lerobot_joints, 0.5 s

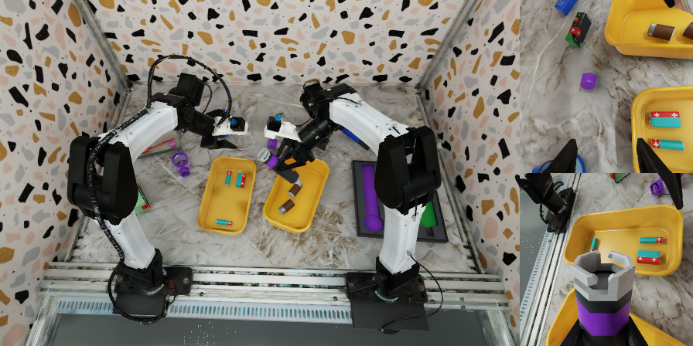R joints 25 116 96 -72 -51 -62, 289 -26 158, -35 69 -64, 91 10 -39, 35. L joints -15 103 80 -42 37 81, 377 105 152, 17 -67 -73, -94 10 -31, 52. Camera -136 0 842, 50 3 -87, 3 -100 -2
{"right_j1.pos": 25.1, "right_j2.pos": 115.8, "right_j3.pos": 96.0, "right_j4.pos": -72.2, "right_j5.pos": -50.7, "right_j6.pos": -62.0, "right_grip.pos": 37, "left_j1.pos": -14.6, "left_j2.pos": 103.4, "left_j3.pos": 79.6, "left_j4.pos": -42.1, "left_j5.pos": 37.0, "left_j6.pos": 80.6, "left_grip.pos": 54}

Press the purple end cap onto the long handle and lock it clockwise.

{"right_j1.pos": 25.1, "right_j2.pos": 115.8, "right_j3.pos": 96.1, "right_j4.pos": -72.2, "right_j5.pos": -50.7, "right_j6.pos": -62.0, "right_grip.pos": 23, "left_j1.pos": -16.8, "left_j2.pos": 132.8, "left_j3.pos": 101.1, "left_j4.pos": -31.6, "left_j5.pos": 57.0, "left_j6.pos": 59.2, "left_grip.pos": 56}
